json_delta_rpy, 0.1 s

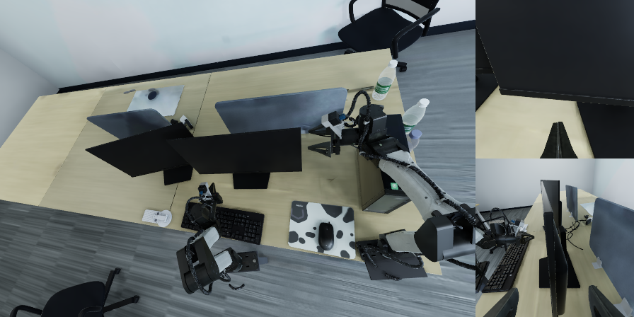R 364 -111 336, 27 95 -13, 96 -28 -9, 69. L 349 364 128, 98 -7 -19, -7 -100 1, 0. Camera -5 0 973, 48 23 -85, -8 -95 -30

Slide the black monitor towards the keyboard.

{"right": {"position": {"x": 1.4, "y": 10.0, "z": -1.1}, "rotation": {"roll": 0.0, "pitch": 0.1, "yaw": 1.5}, "grip": 0.61}}
